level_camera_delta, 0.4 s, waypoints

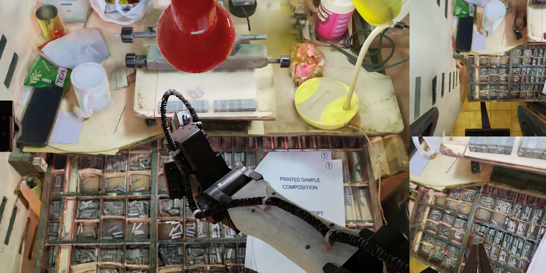R -46 720 344, -33 76 57, 93 16 33, 2. L -324 515 304, -1 89 45, 100 0 1, 94. Camera 824, 0 87 49, 100 0 0

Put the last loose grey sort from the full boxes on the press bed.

R536407544544470505498 L500500500500500500501
